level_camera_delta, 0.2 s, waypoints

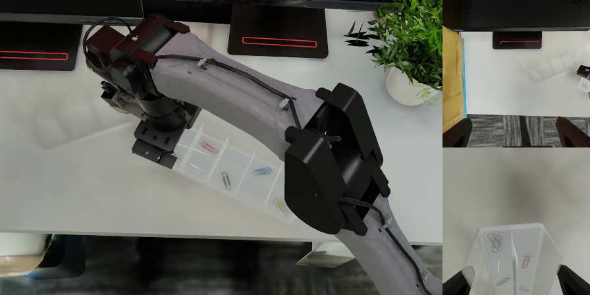R -23 652 304, 16 99 7, 42 -13 90, 92. L -343 377 261, -1 87 50, 100 0 1, 92. Camera 705, 7 91 40, 100 -7 0

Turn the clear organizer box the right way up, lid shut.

R499513500490501505500
